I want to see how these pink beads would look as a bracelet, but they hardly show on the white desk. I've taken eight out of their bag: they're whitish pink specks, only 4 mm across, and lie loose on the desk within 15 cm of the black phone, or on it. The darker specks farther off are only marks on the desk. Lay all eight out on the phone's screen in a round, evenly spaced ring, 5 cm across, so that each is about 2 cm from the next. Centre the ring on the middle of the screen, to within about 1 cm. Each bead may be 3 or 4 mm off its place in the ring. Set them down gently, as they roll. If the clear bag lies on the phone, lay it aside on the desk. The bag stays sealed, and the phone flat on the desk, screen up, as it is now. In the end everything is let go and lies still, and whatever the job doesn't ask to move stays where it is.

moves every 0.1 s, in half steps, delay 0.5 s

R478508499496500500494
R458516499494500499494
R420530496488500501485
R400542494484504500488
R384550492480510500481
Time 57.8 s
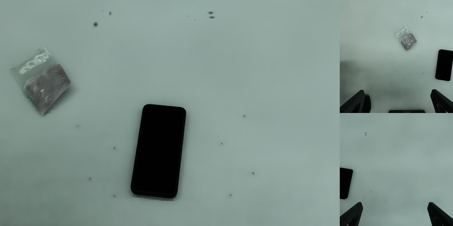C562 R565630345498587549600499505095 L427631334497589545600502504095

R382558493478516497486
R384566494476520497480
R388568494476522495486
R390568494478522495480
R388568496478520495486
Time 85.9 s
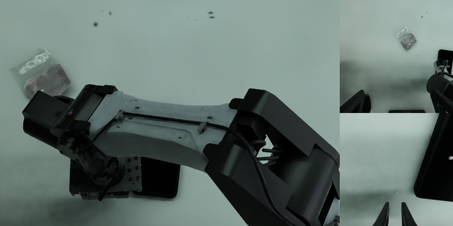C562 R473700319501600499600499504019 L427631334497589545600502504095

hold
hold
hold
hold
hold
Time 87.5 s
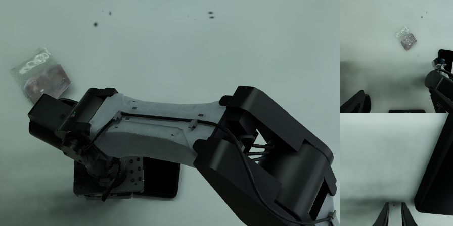C562 R474704320501600499600499506019 L427631334497589545600502504095

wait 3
R498504500500500500495
R498504500500500502495
R500504500500500500494
R502504498500500500495
R502504498500500500495
R504504499500500498495
R504492499500500498495
R504480499500500498495
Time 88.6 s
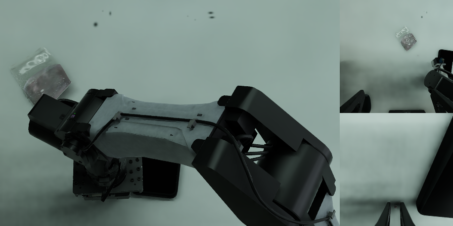C562 R473705320500600499600500506015 L427631334497589545600502504095

R504464499
R502450498
R500434502
R494422503
R507422511503500504507
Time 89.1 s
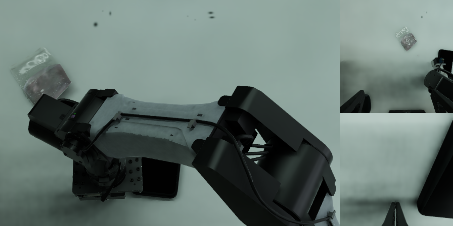C562 R473705320500600499600500506003 L427631334497589545600502504095

R520422519
R544432538503500504500
R558444552503500504500
R568458557503498504500
R574470553504496502500
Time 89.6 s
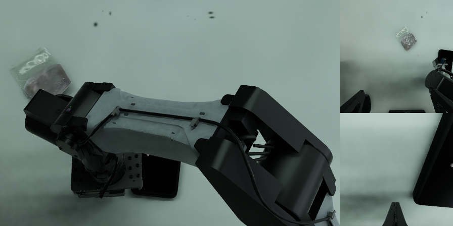C562 R474700320503600497600498506002 L427631334497589545600502504095

R559480542503492504500
R542486533505492505500
R517492522507492507500
R500498514507492507500
R491496511509494509500
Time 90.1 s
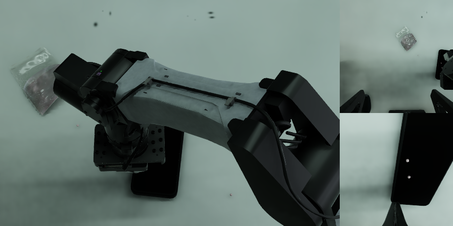C562 R484696328502600497600498503003 L427631334497589545600502504095

R489494511509496507500
R491490509507498507500
R491484509507500507500
R493482507505500505500
R493480507505500505500
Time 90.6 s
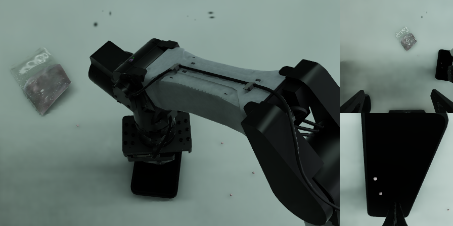C562 R492699332503600495600497505003 L427631334497589545600502504095

R493480507505500505500
R493480507505500505500
R493480507505500505500
R493480505505500505500
R495482505
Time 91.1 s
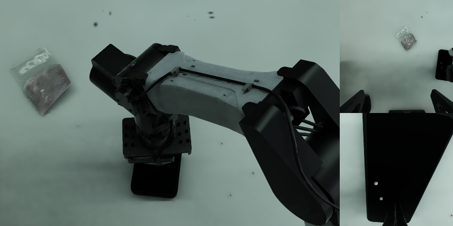C562 R492700333502600497600499506003 L427631334497589545600502504095

R496488503
R498496504
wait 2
R498508502
R498514502
R498518502
R500522500
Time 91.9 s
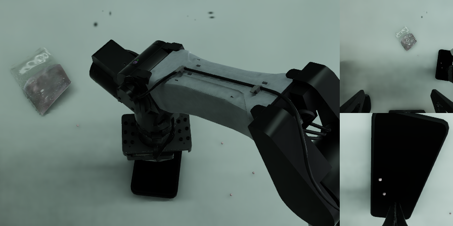C562 R491698334500600499600500506003 L427631334497589545600502504095

R504522497
R507522495497500496500
R509522493495500495500
R509522491495500493500
R509522491495500493500
R509522491495500493500
R509522491495500495500
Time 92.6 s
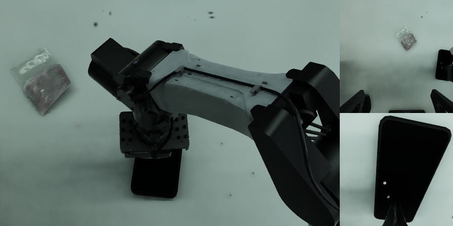C562 R490698335498600501600502506003 L427631334497589545600502504095

R509518491495500495500
R505510495
hold
hold
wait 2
R500498500500500500514
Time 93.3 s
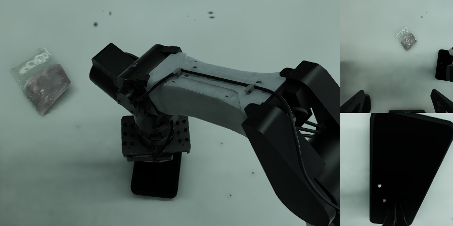C562 R491701334500600499600500506003 L427631334497589545600502504095

R500496500500500500512
R500490500500500500507
R500484500
R498470500
R498456502
R496448503
R498446502
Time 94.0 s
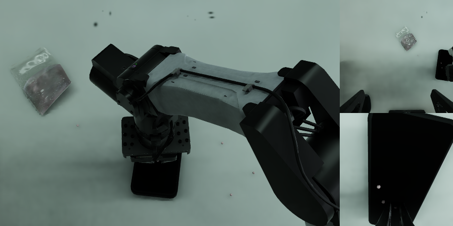C562 R491701334501600499600500506014 L427631334497589545600502504095

R511450493501500504506
R522456487503500504506
R548464474
R571474460
R593482451
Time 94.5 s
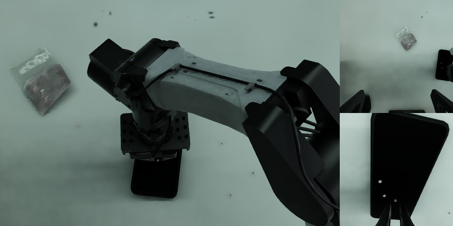C562 R491697334502600498600498506014 L427631334497589545600502504095

R597484451
R592490455505498507500
R588496458505498507500
R566514468505496507500
R549530476505496505500
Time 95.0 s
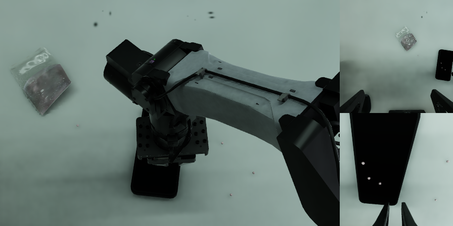C562 R502693327503600497600497505019 L427631334497589545600502504095

R521536493505494505500
R503536504507496507500
R492528513509498507500
R492524513507498507500
R495516511505500505500
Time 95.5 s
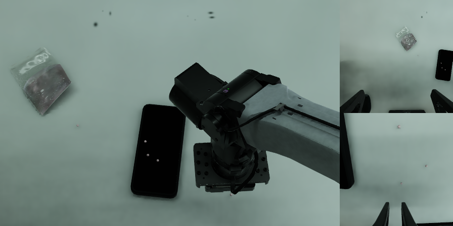C562 R520695317503600496600498504019 L427631334497589545600502504095

R495508507
R497504506
R498504504
hold
hold
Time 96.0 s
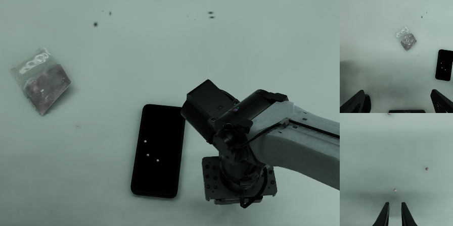C562 R521701317501600498600499506019 L427631334497589545600502504095

hold
hold
hold
R501484504
R503468508
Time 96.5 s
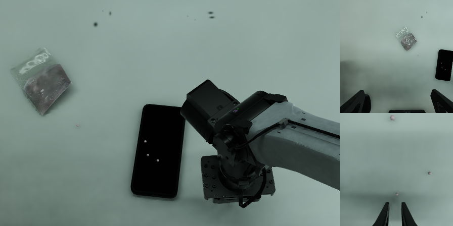C562 R521701318500600499600500506019 L427631334497589545600502504095

R502474512
R498482518
R497496512
R497504508
R495506505
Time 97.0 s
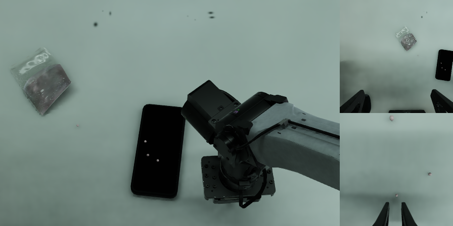C562 R522701318501600499600499505019 L427631334497589545600502504095

R495510505
R498508504
R500506500
R500502500
hold
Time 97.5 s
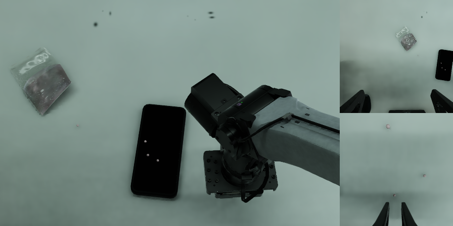C562 R522701319500600499600500505019 L427631334497589545600502504095

hold
R500508500
R500514500
R500518498
R500518500
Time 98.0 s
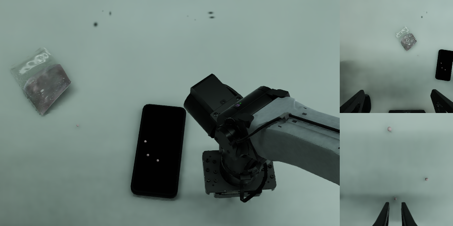C562 R521701320500600500600500506019 L427631334497589545600502504095

R498516502
R498514502
R498510502
R498506502
R498506502
R498506502
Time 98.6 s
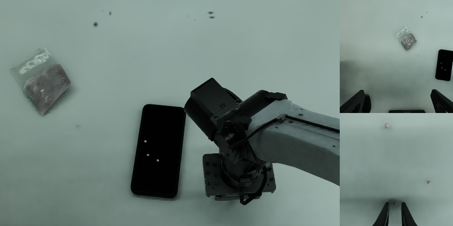C562 R522704320500600499600500506019 L427631334497589545600502504095

R498506502
R498506502
R498506502
R500506500
R500506500498500500495
R500508500498500500495
R500506500500500500494
R500506500500500500494
R500506500500500500495
R500506498498500500495
R500494498498500500495
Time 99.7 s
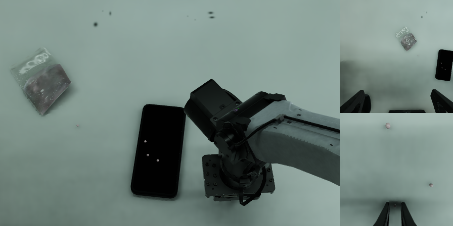C562 R521705320500600499600500506016 L427631334497589545600502504095

R500482498498500500495
R500466498
R500450496
R498436500
R498430500502500502507
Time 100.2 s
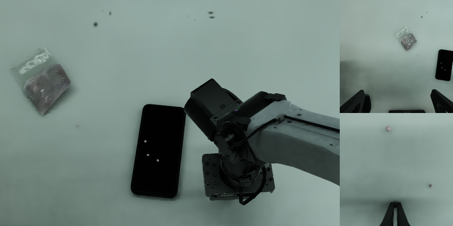C562 R521705320500600500600500506003 L427631334497589545600502504095

R487432504
R479438507
R453454520
R436472528
R419486534494500497500
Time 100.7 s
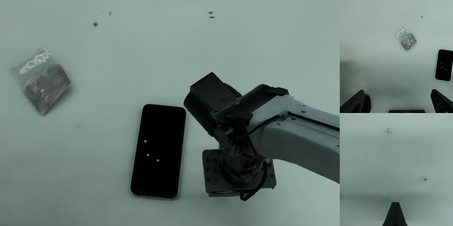C562 R521699321500600500600500506002 L427631334497589545600502504095

R412488540
R414488540
R421490537
R441496523498506500500
R456502515496506498500
